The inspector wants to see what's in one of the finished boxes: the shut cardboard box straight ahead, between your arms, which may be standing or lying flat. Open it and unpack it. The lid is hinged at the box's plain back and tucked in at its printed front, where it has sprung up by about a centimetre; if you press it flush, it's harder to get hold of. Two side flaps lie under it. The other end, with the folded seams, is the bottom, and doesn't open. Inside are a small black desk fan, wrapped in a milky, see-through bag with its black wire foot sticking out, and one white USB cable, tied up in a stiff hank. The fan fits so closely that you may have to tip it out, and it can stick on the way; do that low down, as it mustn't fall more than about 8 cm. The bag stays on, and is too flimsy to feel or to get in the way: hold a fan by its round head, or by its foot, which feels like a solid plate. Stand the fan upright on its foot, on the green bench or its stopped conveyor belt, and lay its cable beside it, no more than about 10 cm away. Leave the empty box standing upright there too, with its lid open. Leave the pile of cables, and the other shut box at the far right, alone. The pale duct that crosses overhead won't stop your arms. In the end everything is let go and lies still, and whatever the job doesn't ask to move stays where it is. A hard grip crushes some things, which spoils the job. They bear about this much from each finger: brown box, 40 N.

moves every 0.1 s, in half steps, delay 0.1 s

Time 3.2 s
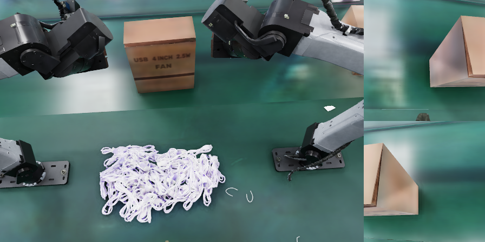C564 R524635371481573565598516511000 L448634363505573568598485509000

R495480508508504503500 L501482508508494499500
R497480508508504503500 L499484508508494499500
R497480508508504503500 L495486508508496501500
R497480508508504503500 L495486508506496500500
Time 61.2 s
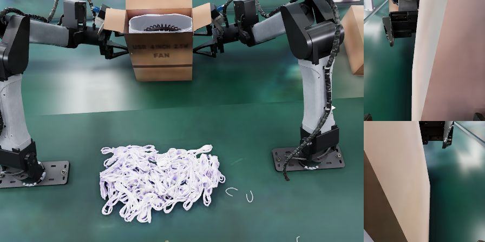C564 R506680411402518488491514599086 L460674408599513493495487401085

R491540511510500495500 L531584519511490517500
R491536509510500495500 L531580519511492515500
R491534509510500495500 L531580517511492515500
R489532511512500495500 L531578515511494513500
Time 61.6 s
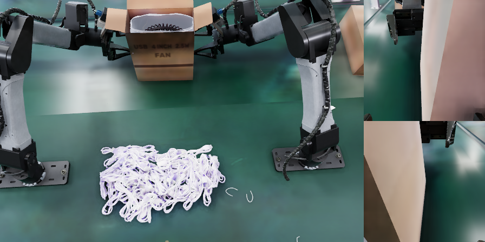C564 R507684413402519488489507599086 L461678410599515497498494400085

R489528509508500495500 L529568510507494513500
R488524505504502494500 L530564506503496512500
R488520503500502494500 L530558504501496512500
R488518501499502494500 L528558502499496512500
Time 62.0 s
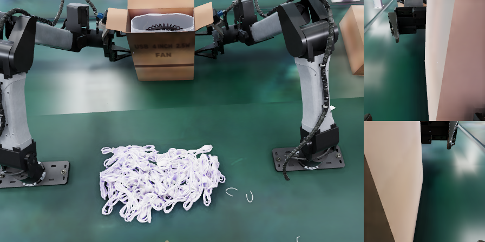C564 R507685414403519488488502599086 L461680411599516499499498400085

R488518501497502494500 L528558502497496512500
R488518501497502494500 L528558502497496512500
R488518501496502496500 L528558502497496512500
R488516501 L528558502497496512500
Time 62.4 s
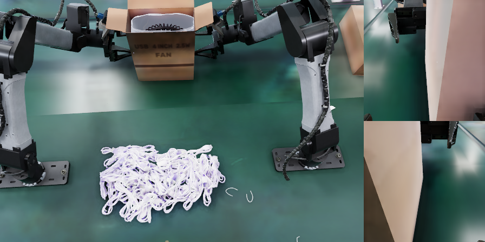C564 R507686414403519488488502599086 L461680411599516499499499400085

R488516501 L528558502497496512500
R488514499 L528558502497496512500
R488512499 L528558502497496512500
R488512499 L528558502497496512500
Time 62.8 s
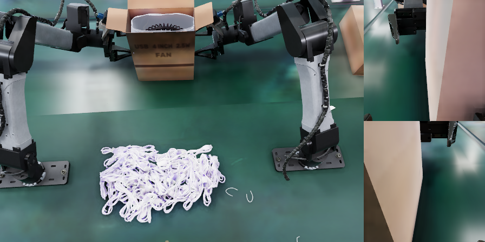C564 R507686414403520488488502599086 L461680411599516499499499400085

R488510499 L528558502497496512500
R488510499 L528558502497496512500
R488510499 L528558502497496512500
R488508499 L528558502497496512500
R488508499 L528558502497496512500
R488508499 L528558502497496512500
R488508499 L528558502495496512500
R488508499 L528558502497496512500
R488508499 L528558502495496512500
R488508499 L528558502497496512500
R488508499 L528558502497496512500
R488508499 L528558502495496512500
R500500500500500500500 L500500500500500500500
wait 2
L502504500
R518498501 L484500499
R538494501 L464498497
R543488495484502501500 L458494493484498499500
R547478488468504503500 L457492484466496497500
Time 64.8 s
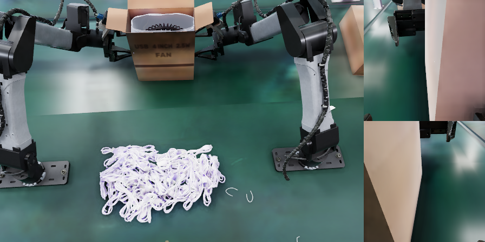C564 R508688414403522488489503599086 L460679411599517499499500400085

R542468483453506504500 L463490481452496494500
R534460477445506506500 L474490478442496493500
R524444474445504510500 L482488478439496491500
R520432476447504514500 L484486479439494491500
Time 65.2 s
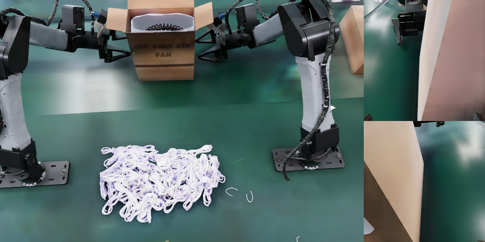C564 R511691411403522489496527596086 L457679408599516499502479402085

R520430476447502514500 L486482481439494491500
R520430476447502514500 L485478485441496491500
R518430475447502514500 L487476487443496489500
R518432473447502512500 L487478485443496489500
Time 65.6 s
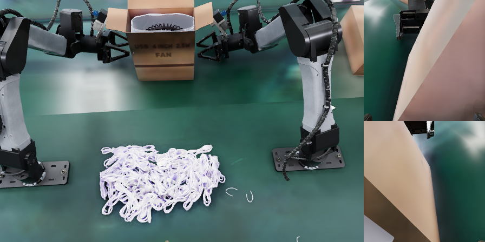C564 R512688409402518489499549587086 L457679405599514498505455411085

R518434473447502512500 L488480481443496489500
R520438476447502512500 L489478483443496491500
R520438474447502512500 L489474485445496491500
R520440474447502510500 L491472485445496491500
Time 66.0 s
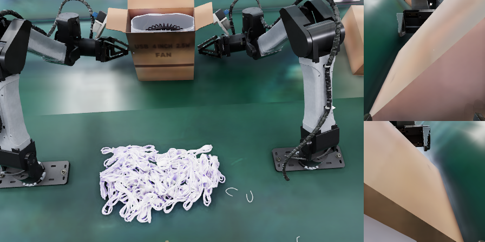C564 R512685406401512491502570571086 L456678402600510499506431428085

R520440474447502510500 L491476485445496491500
R518440473449502508500 L491478483445496491500
R518440473451502508500 L491480485445494491500
R516438473453502508500 L491478485445494491500
